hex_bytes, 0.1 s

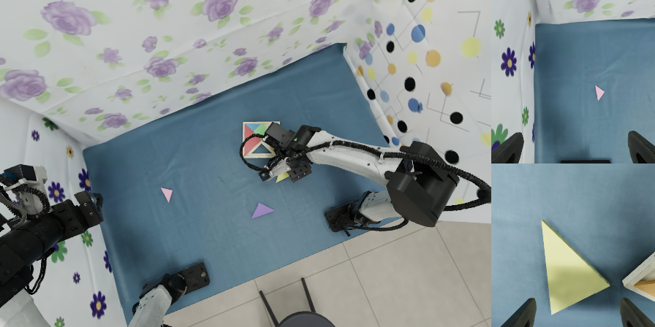R 149 776 144, 6 100 -3, -48 6 87, 75. L -356 495 3, -15 90 41, 93 -2 36, 94. Camera 807, 0 98 19, 100 0 0

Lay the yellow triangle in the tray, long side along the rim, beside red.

8017EC81E7FA7FF81730C800800800800800800000
